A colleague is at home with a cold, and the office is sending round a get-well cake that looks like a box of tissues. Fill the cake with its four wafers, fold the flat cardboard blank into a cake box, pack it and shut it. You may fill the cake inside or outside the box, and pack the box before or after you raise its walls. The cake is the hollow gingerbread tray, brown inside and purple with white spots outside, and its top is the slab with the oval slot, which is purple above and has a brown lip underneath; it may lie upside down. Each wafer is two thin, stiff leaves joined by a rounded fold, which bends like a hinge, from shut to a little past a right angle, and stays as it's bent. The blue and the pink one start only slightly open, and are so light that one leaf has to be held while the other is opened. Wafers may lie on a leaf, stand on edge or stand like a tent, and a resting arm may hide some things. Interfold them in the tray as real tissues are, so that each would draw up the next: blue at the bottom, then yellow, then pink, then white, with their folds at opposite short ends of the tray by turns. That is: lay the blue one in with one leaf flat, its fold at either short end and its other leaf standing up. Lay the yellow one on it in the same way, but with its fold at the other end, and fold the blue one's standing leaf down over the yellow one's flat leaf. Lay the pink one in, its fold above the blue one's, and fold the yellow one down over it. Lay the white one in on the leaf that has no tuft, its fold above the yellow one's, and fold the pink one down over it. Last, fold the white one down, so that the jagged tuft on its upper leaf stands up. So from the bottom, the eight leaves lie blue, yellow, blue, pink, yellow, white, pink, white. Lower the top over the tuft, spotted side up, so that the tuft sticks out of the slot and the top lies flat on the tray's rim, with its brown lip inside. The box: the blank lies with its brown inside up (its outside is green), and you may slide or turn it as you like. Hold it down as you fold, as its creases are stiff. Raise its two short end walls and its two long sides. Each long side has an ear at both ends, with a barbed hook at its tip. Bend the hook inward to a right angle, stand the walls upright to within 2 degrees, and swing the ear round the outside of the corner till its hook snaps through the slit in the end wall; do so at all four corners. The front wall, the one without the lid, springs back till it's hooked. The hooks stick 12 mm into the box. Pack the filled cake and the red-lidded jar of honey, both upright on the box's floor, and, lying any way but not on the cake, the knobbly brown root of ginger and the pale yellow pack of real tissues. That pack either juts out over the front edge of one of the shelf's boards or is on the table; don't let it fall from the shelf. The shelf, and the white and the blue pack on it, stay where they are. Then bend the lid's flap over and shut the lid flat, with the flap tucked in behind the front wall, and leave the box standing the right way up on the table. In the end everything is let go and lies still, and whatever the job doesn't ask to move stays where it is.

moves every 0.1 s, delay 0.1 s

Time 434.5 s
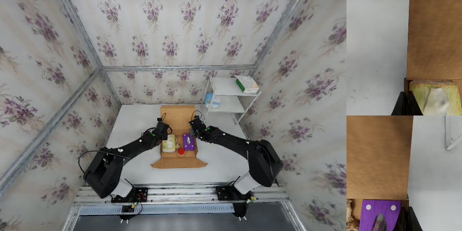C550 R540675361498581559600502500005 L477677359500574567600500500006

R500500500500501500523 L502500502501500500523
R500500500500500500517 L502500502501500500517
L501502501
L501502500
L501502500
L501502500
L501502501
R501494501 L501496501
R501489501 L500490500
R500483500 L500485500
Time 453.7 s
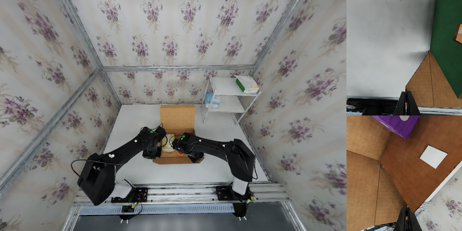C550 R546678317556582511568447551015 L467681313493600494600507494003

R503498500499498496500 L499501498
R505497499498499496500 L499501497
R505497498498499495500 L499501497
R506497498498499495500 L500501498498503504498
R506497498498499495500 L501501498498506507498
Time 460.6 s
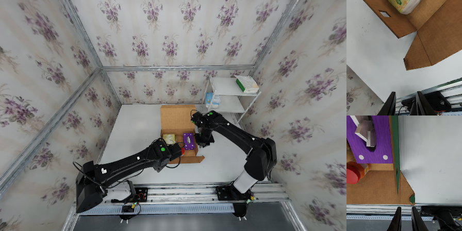C550 R545665327501599486600499500015 L471668305472591530561541432028

L520504501512522492500
L520504501513523492500
L521503501513523492500
L522503501513523491500
L523503501513523491500
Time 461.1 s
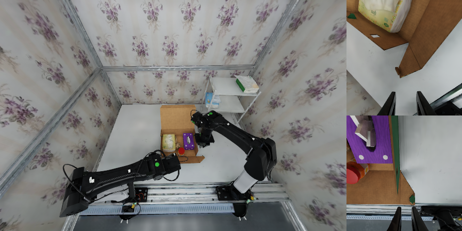C550 R545665327501599486600499500015 L475669304487586549539550422028

L523504500513524491500
L524504499512524491500
L524505499512523491500
L526505499512523491500
L525506499511521491500
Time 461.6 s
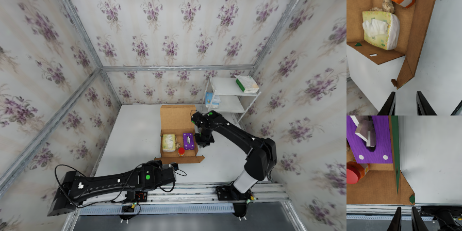C550 R545665327501599486600499500015 L479673302507578562514561422028

L525505499510519490500
L524504500508516490500
L523504499507514490500
L521502499505511491500
L519501499504509491500
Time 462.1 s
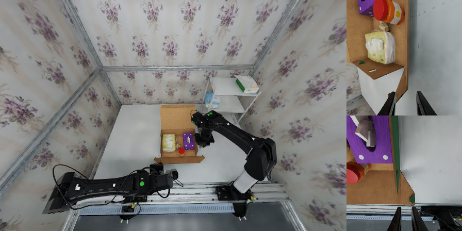C550 R545665327501599486600499500015 L482677301521572566499568426028

L517499500503507491500
L515499499502505491500
L514498499501504491500
L513497499500503491500
L512497499500502492500
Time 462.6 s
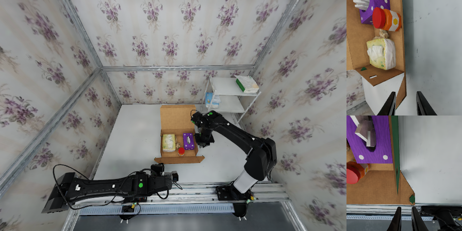C550 R545665327501599486600499500015 L484678301526570567496570428028

L511498499500501492500
L511498499499501492500
L511498499499501492500
L510499499499501493500
L510499499499501493500
L510499499499501493500
L510499499499501493500
L510499499499501493500
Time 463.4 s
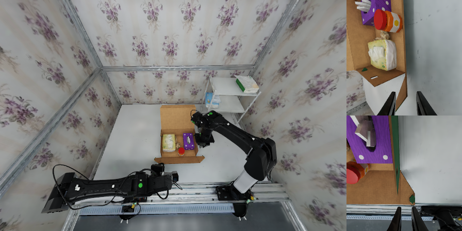C550 R545665327501599486600499500015 L484677301526569567496570429028

L510499499499501493500
L508498498499501494500
L506498498499501495500
L505499498499501497500
L504500498498501498500
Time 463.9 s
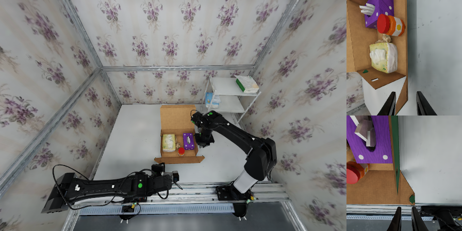C550 R545666326501599486600499500015 L485677302529568567499571429028

L504500498
L504500498
L504500498
L504500498
L504500498
L504500498
L503500499
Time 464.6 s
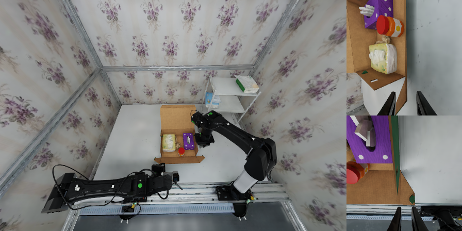C550 R545666326501599486600499500015 L486677301530568566499570428028

L502499499
hold
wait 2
L506503504
L511506508499498499500
L513511513
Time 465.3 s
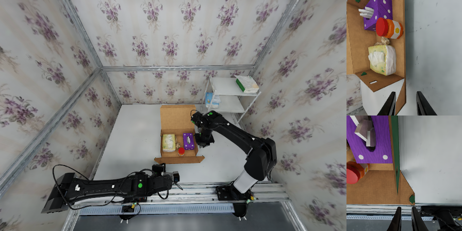C550 R545666326501599486600499500015 L487677301531569566499569428028

L513514516
L512514516
L511514515501501497500
L509511511501502498500
L508507508501502498500
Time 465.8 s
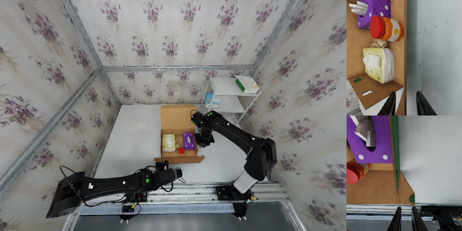C550 R545666326501599486600499500015 L490684307529570566501569427028

L506503505
L504502503
L501503501
L499504501
L498504501
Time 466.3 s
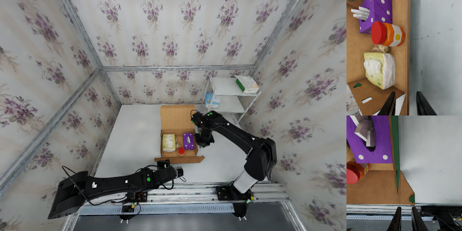C550 R545666326501599486600499500015 L492684308531568566501569428028

L498504501
L498505501
L497505501
L497505501
L497504501
L498504501
L497504501
L498504501
L498504501
L498504501
L497504501
L497504501
L498503500
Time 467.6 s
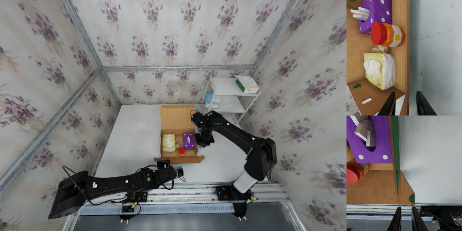C550 R545666326501599486600499500015 L492684308531568566501569428028

L498503500
L498503500
L498503500
L498502500
L498502500
L499502500
L499502500
L499502500
L499502500
L499502500
L499502500
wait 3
L500500501500500500472
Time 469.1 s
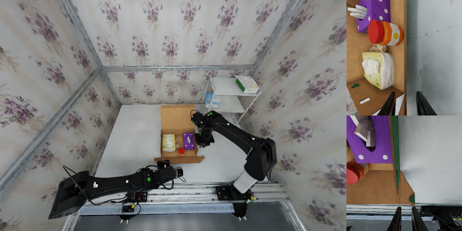C550 R545666326501599486600499500015 L492685308531569566500569428028

L500500501500500500472
L500500501500500500490
hold
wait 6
L499498502495500500498
L499496504491500500498
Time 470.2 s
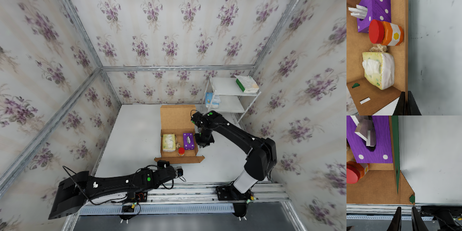C550 R545666326501599486600499500015 L492685309531569566501569428003

L499494507485500500498
L499493506481501500498
L499493506478501500498
L499493506477501500498
L499494505477501499498
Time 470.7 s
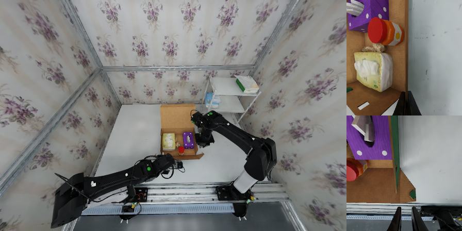C550 R545666326501599486600499500015 L492682314531581550502552414003

L499495504477502499498
L499496503477502499498
L500496503476502500498
L500497503476502500498
L499498504476502500498
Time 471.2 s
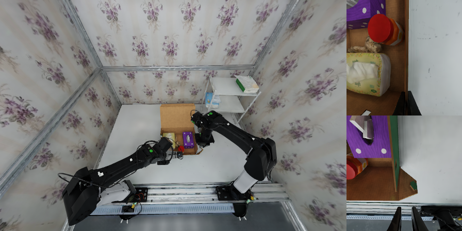C550 R545666326501599486600499500015 L492681318532590528503529404003

L499499502477502500498
L498500501478502500498
L499501499481502500498
L499501498483502500498
L499502496486502500498
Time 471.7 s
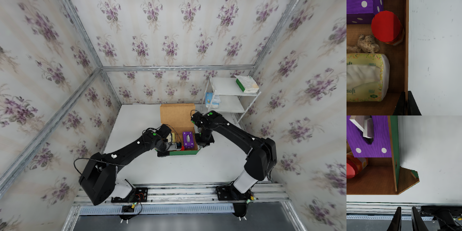C550 R545666326501599486600499500015 L491680323533594504503503400003

L499502494489502500498
L499502493491502500498
L499502492492502500498
L499502492493502500498
L499502492494501500498
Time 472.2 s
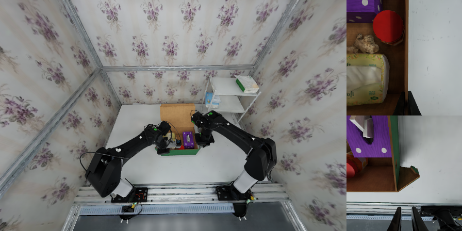C550 R545666326501599486600499500015 L491680324533594499503498400003

L500502492494501500498
L500502492494501500498
L500502492494501500498
L500502492494501500498
L500502492494501500498
L500502492494501500498
L500502492495501500498
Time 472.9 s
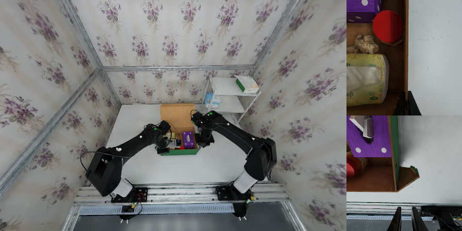C550 R545666326501599486600499500015 L491680324534594498502497400003

L500502491495500500498
L501502491496500500498
L501502491496500500498
L500502491496500500498
R500504504500500500538 L500501496498500500498
R499508508500500500538 L500500500500500500498
R499511511500500500521
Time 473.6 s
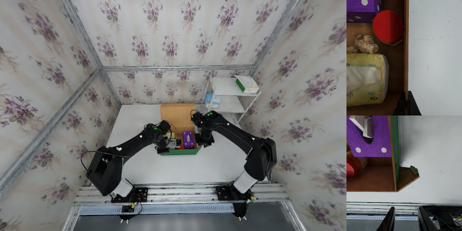C550 R545666326501599486600499500043 L491680324534594498502497400003

R498515515
R498514515
R497511514
R498507510
R498505508
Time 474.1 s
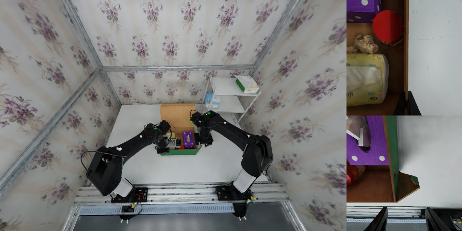C550 R545669329502599485600498500053 L491680324534594498502497400003

R498512507
R498520506
R498525506
R498525507
R497519508503501502500
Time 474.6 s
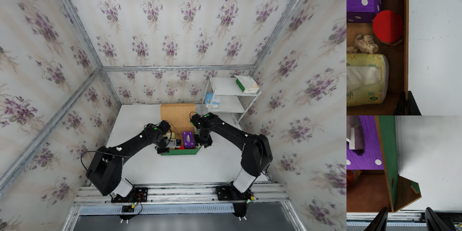C550 R545675329502599484600498500053 L491680324534594498502497400003

R497515507
R497510507
R498506506
R495504509
R491503511
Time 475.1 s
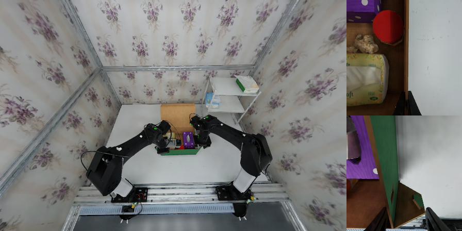C550 R545678330501599486600499500053 L491680324534594498502497400003

R488503514
R485501516
R485499515
R485499514
R484499512
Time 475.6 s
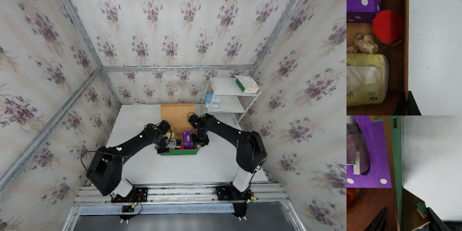C550 R542679334501599485600499500054 L491680324534594498502497400003

R484499511
R488499508
R490499505
R497500500
R501500496
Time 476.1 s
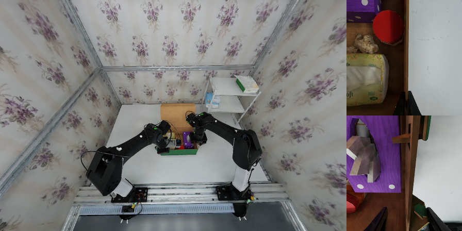C550 R540679336501599486600499500054 L491680324534594498502497400003

R505499492
R507497491
R505492495504501502500
R503491499504501503500
R500493502504500502500
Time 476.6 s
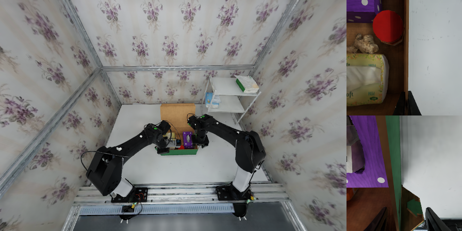C550 R543680331503599483600497500054 L491680324534594498502497400003

R499496502503500502500
R498496503503500502500
R498496503503500502500
R497495503503500502500
R497495503503500502500
R498495504503500502500
R498495504503501502500
R498495504503500502500
R497495503503500502500
R497495503503500502500
R497495503503500502500
R498495504503500502500
R498496504503500502500
R498496504503500502500
R498496503503500502500
R498496503503500502500
R498496503503500502500
R498496502
